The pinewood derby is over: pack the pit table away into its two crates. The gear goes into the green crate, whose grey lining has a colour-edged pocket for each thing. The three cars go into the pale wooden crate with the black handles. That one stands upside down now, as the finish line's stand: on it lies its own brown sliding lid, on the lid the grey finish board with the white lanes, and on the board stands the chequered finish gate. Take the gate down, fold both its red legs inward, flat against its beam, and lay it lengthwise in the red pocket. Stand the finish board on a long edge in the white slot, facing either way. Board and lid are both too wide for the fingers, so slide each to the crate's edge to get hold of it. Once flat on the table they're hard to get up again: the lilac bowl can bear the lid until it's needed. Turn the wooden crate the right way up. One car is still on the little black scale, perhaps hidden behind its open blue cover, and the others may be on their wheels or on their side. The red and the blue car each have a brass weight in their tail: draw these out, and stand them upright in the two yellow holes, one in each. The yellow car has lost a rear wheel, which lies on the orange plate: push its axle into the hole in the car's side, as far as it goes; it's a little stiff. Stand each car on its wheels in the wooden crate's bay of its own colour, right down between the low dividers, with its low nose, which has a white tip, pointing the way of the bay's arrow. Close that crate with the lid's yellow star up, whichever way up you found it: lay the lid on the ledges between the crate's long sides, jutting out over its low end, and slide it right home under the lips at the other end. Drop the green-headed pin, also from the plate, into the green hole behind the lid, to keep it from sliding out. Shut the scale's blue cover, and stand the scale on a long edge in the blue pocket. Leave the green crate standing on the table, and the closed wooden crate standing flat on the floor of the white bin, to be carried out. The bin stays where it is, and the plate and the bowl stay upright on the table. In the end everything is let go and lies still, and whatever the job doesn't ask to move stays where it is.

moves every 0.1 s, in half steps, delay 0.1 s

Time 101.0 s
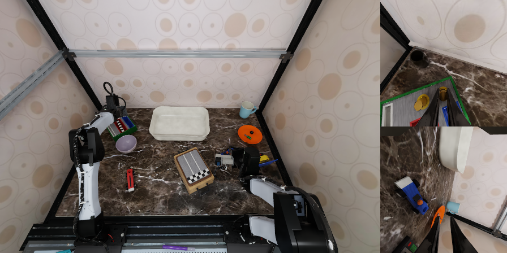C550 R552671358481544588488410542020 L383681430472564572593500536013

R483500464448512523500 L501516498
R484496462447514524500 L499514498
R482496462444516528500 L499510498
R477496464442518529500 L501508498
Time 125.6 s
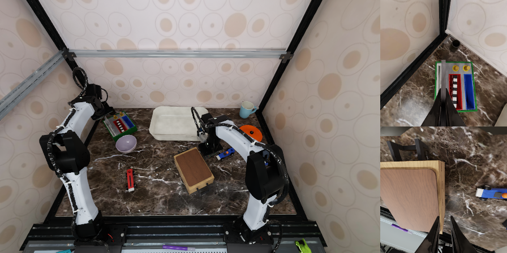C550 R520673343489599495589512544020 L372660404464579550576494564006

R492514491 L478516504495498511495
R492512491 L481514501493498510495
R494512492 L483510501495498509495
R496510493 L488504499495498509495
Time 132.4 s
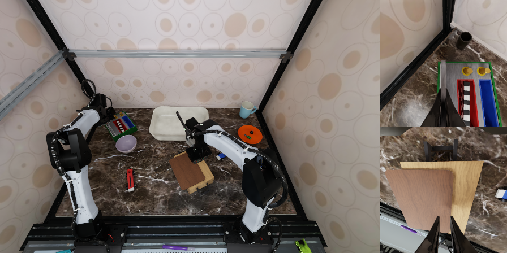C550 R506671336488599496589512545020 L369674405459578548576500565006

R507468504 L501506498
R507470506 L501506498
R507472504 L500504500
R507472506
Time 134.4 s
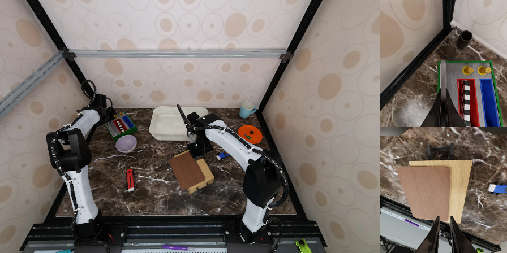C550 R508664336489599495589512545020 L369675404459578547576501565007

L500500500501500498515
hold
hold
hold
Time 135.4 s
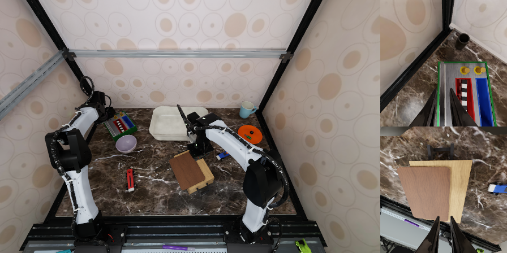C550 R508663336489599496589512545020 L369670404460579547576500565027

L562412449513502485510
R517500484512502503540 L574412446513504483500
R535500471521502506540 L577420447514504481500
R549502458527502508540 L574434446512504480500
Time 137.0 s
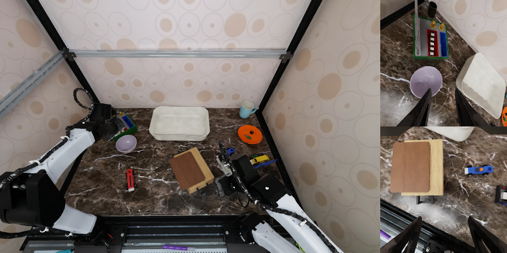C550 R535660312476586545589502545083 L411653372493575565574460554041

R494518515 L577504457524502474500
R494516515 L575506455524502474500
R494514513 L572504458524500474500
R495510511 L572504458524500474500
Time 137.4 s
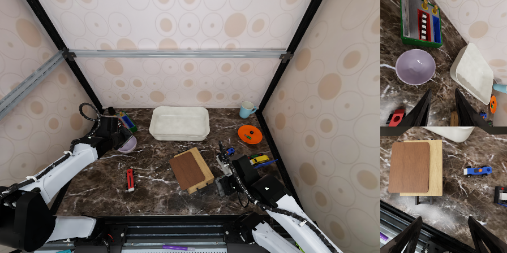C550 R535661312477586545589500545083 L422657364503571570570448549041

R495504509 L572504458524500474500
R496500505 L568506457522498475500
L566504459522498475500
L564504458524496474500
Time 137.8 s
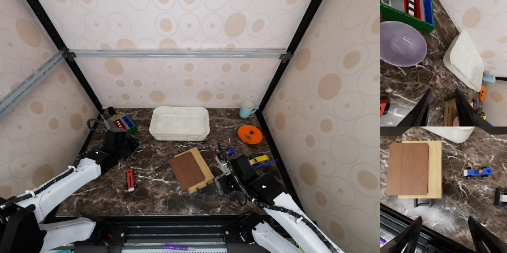C550 R534662314477586546589500545083 L436661355515565575565436542041

L560506459524494474500
L560508457524494474500
L561504461524494474500
L559502461525494472500
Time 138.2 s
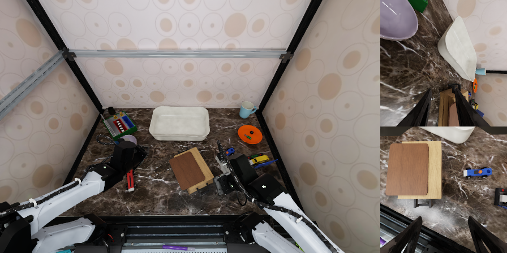C550 R534662314477586546589500545083 L447666347522559578560429537041

L557500460525492472500
L557500460525492470500
L557502462523490469500
L555508462521490471500
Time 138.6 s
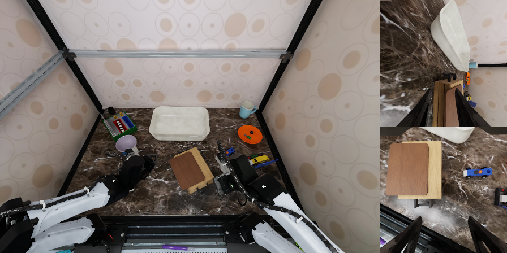C550 R534662314477586546589500545083 L458669339531550581553420529041

L553510461521490471500
L546506463521490471500
L527496479518488474500
L519490485517488476500
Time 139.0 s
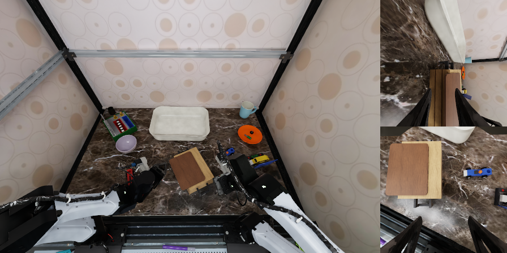C550 R534662314477586546589500545083 L470675331537542583545414523041

L515488485517490478500
L516498480514492481500
L510502480511492484500
L504498485509492484500
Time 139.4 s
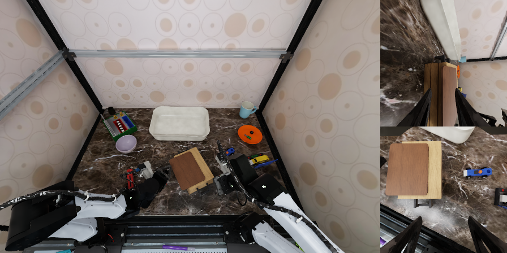C550 R534662314477586546589500545083 L475675329538535585539410520041

L500496485508494486500
L498498487507494490500
L498502487507494491500
L498504485506494493500
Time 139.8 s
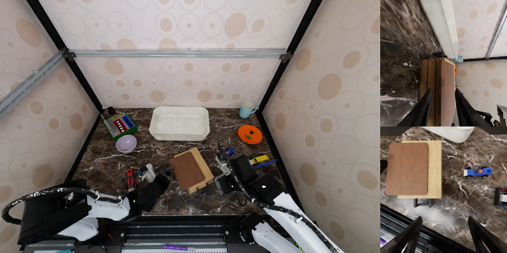C550 R534662314477586546589500545083 L477675327540531586534408517041

L498504487504496493500
L493500490504496493500
L490498493504494495500
L487498494503496497500
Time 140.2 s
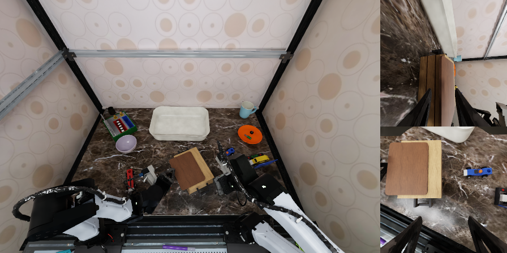C550 R534662314477586546589500545083 L479675326540528587532407516041

L487502494
L487502494
L485504494
L487504494
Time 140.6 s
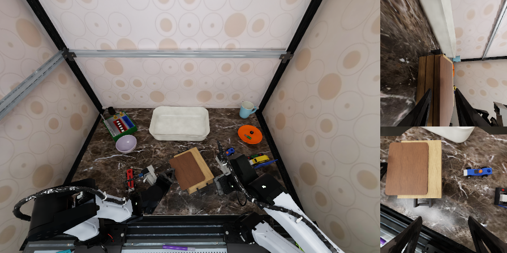C550 R534662314477586546589500545083 L479675326540528587531406515041

L491502495
hold
hold
hold
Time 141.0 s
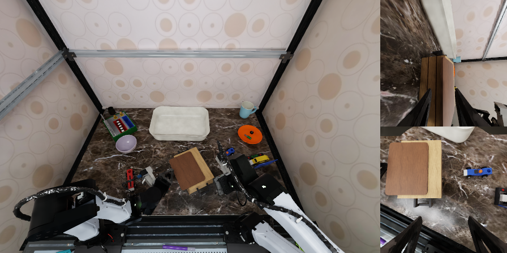C550 R534662314477586546589500545083 L477676325539527588531406515041

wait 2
L506496514
L513492529
L520494541
L527496543500500500500
L528502533
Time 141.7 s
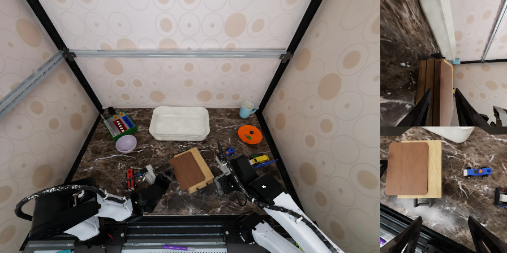C550 R534662314477586546589500545083 L478675329537527589530406516041

L526500526499506502500
L522498525499506502500
L521498527
L522500525501506504500
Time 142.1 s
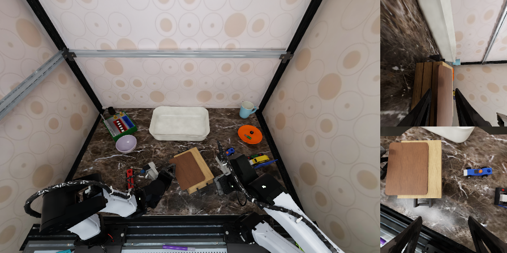C550 R534662314477586546589500545083 L480675332537527589529406517041

L521502521501506504500
L516506515501506504500
L516508511
L514504510
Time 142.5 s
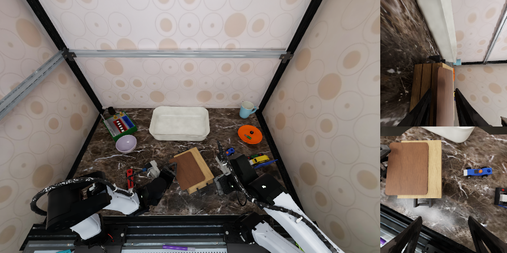C550 R534662314477586546589500545083 L481677334537528589531406517041

L514498510
L514494510
L512492510
L512494510
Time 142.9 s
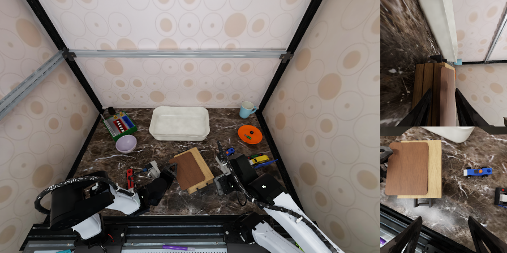C550 R534662314477586546589500545083 L481677334537528589531406517041

L512494510
L510496507
L509498505
L504500501
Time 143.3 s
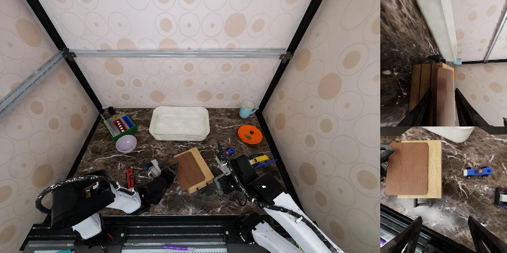C550 R534662314477586546589500545083 L482677335538528588531406516041

hold
hold
hold
L503478503
L509456505
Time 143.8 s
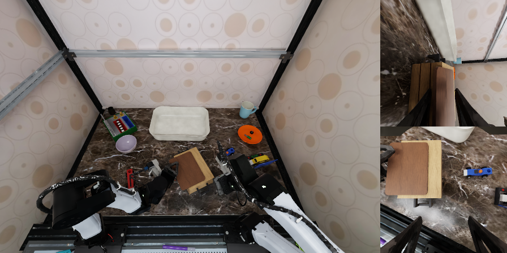C550 R534662314477586546589500545083 L483677335539528588532406516041

L514438508
L515428506
L508456502
L499488498496498505500
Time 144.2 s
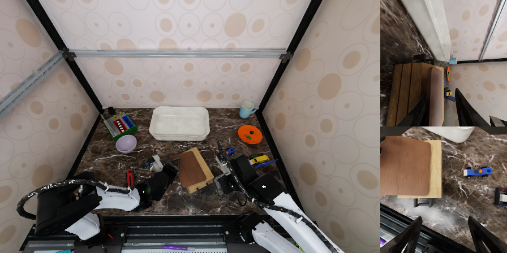C550 R534662314477586546589500545083 L486667337540525588528405514041

L493508494494498507500
L493506494496498505500
L495502496497498503460
L497498497498498499460
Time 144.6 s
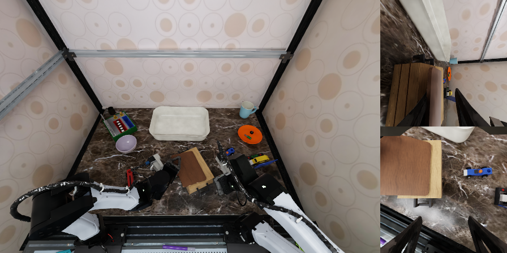C550 R534662314477586546589500545083 L486667337539527588531406515031

L496494499501498498480
L498490499
L498488499
L498490501
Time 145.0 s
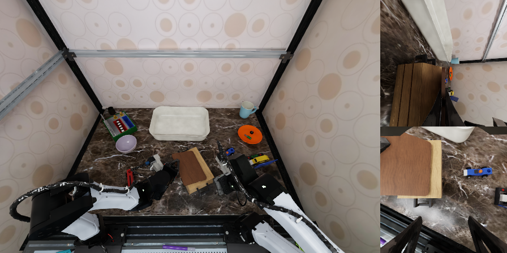C550 R534662314477586546589500545083 L485668337539529588533407516005

L498468501
L498448499
L500452500
L503470503
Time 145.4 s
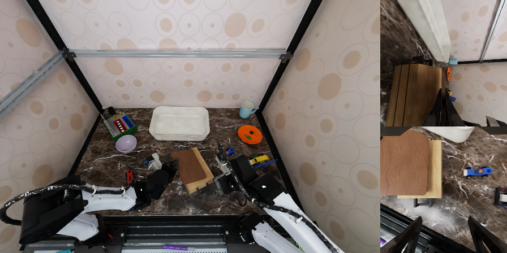C550 R534662314477586546589500545083 L485662337538527588530406515005

hold
L501518498496500507496
L502514501496500505496
L502510501
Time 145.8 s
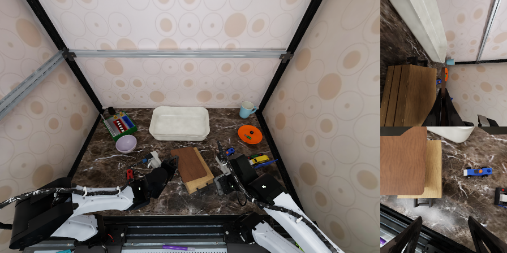C550 R534662314477586546589500545083 L485659337538526589530406515005

L504508501
L504504501
L504504501
L504504501
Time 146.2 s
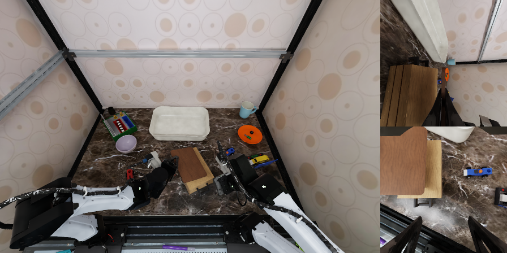C550 R534662314477586546589500545083 L485660337538527588531406516005

hold
hold
hold
hold
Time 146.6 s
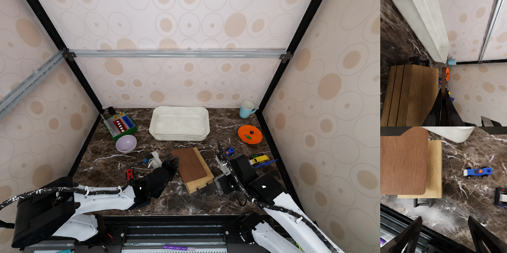C550 R534662314477586546589500545083 L485661337538528588531406516005

L498478520505500512496
L496458545510500524496
L495456546511500528496
L491452554513500535496
L490458551513504543496
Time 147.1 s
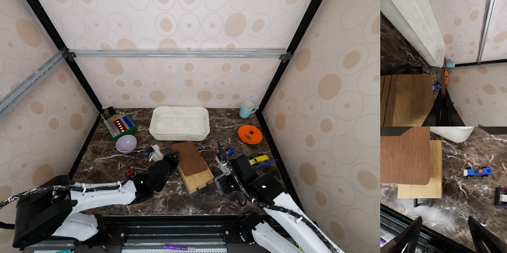C550 R534662314477586546589500545083 L485654343534526590536408512005

L492466543509504540496
L490462549510504545496
L493464552511506549496
L494478542507506541496
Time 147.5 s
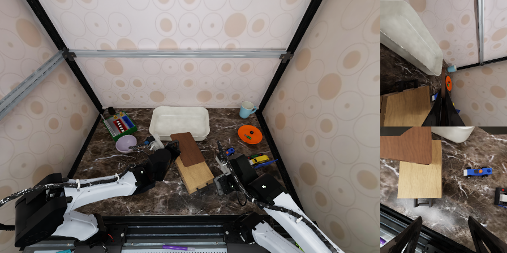C550 R534662314477586546589500545083 L484644352528524593553415506005

L490478543508506546496
L487480544508506552496
L483474551509504557496
L481472553510502559496
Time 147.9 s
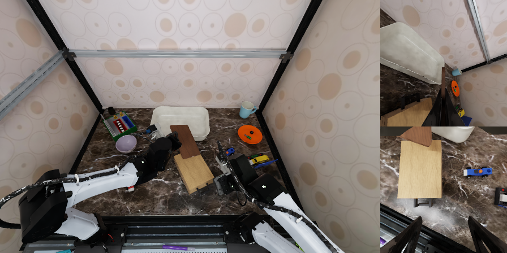C550 R534662314477586546589500545083 L483639359524524594566425503005

L479478546510504561496
L475484543509502563496
L471488544509500563496
L469486543509500563496
